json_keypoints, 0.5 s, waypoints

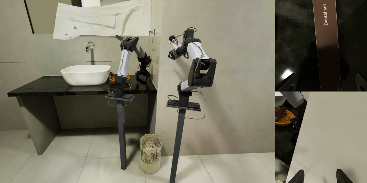R 187 -116 307, 75 57 -34, 66 -63 40, 50. L 419 174 27, 34 19 -92, 60 -80 6, 92. Camera -856 -182 431, 88 28 -38, 30 -95 0
{"right": {"points": [97.3, -184.7, 347.0, 163.5, -93.5, 292.8, 210.3, -138.0, 320.8]}, "left": {"points": [378.5, 151.2, 137.6, 453.0, 129.2, 30.4, 385.5, 218.3, 23.7]}}

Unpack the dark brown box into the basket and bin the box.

{"right": {"points": [97.3, -184.7, 347.1, 163.8, -93.8, 293.0, 210.1, -137.8, 320.8]}, "left": {"points": [374.5, 154.1, 128.5, 449.0, 131.3, 21.4, 381.4, 220.2, 13.9]}}
